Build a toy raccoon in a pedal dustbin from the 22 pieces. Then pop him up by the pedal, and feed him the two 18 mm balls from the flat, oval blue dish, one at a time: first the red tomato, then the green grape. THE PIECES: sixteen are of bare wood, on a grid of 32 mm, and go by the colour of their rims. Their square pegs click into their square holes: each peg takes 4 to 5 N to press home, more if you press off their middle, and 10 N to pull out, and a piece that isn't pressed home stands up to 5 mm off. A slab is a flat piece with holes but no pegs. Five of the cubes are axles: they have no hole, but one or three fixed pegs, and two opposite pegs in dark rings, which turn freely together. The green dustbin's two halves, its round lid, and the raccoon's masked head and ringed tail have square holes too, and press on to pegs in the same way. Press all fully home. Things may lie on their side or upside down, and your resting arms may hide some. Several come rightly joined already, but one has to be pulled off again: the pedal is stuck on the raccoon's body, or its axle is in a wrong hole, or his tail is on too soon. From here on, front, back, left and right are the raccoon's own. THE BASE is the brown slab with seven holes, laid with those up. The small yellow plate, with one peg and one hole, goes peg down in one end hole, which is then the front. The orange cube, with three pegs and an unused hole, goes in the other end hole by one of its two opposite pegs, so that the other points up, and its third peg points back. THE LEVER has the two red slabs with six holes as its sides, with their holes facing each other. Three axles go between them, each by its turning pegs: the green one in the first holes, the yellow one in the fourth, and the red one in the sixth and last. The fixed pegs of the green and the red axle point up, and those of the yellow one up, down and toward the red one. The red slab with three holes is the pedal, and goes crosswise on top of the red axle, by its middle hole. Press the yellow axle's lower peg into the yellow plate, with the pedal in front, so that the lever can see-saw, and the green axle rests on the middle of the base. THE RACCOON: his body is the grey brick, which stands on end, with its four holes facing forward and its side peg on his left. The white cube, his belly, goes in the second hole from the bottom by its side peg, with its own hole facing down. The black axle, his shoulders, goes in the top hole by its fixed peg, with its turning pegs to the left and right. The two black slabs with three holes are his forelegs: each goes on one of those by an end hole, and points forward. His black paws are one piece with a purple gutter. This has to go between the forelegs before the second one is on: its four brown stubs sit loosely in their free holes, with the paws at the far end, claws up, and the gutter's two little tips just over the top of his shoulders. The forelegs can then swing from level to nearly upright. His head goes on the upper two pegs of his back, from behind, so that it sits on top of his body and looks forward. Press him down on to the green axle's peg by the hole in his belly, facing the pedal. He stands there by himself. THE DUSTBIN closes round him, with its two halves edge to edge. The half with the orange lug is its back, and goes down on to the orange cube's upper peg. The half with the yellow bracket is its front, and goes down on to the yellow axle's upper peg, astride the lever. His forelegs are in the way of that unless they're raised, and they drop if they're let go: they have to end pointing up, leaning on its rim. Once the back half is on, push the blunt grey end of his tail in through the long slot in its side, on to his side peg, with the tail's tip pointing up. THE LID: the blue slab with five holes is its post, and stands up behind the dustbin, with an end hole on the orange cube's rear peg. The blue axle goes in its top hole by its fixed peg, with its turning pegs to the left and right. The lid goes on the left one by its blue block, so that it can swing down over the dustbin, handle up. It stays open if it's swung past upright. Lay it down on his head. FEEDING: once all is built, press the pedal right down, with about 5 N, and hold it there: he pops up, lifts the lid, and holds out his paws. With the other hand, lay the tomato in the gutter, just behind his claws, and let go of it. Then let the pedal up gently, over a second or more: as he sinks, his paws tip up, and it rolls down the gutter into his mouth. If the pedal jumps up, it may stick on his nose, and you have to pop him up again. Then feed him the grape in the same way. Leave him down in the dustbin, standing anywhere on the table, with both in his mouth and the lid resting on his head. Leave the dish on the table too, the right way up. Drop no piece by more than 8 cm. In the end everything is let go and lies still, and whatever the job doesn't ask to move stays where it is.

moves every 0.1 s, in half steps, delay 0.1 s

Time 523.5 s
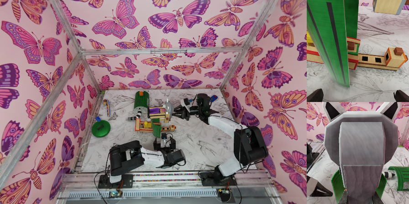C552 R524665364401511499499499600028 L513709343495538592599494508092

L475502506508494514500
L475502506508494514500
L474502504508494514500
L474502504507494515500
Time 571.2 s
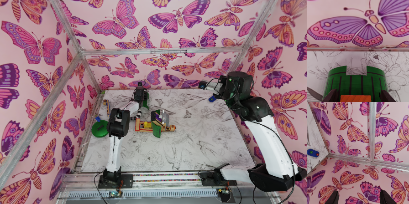C552 R581611374517533593508406532051 L472704441502550586600498499055

L498502501499498502460
L498500501499500502464
L500502500500500500473
L500502500500500500473
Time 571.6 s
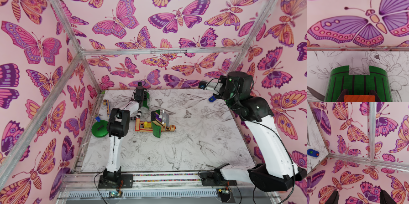C552 R581611374517533593508406532051 L472704441501551586600498499028

L502502499500500500473
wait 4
L508478500
L516454499501504502490
L530418497503506503490
L537384497507510504490
L564354491516516505490
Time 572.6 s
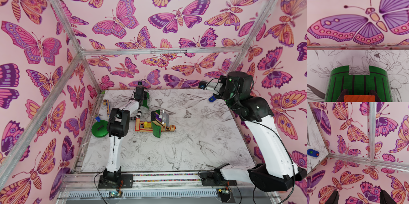C552 R581611374517533593508406532051 L472703441501554584600500499028

L558360491520514502490
L569340485526518503490
L547356490525514501490
L560338486530518501490
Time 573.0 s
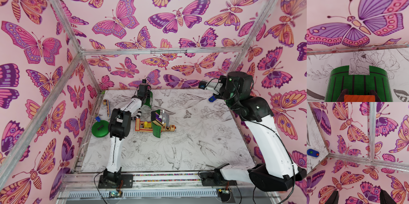C552 R581611374517533593508406532051 L481696439506555584600503491028

L545354490529514499490
L568338481532520503490
L554354486529516499490
L572338476534520500490
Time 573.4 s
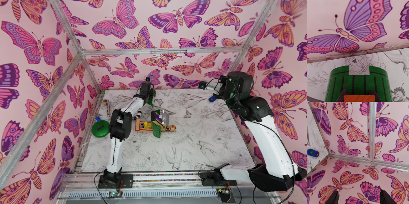C552 R581611374517533593508406532051 L488689438511552585599506484028

L552352480531514499490
L568338471535520500490
L550352479533514498490
L567340467535520498490
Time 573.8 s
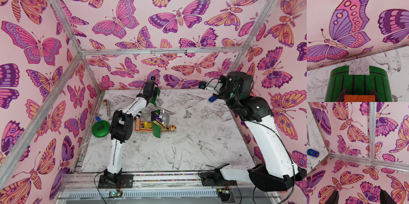C552 R581611374517533593508406532051 L497683435517548586597510476028

L549352475534516496490
L534362481532510494490
L550348472534516494490
L539358478532512494490
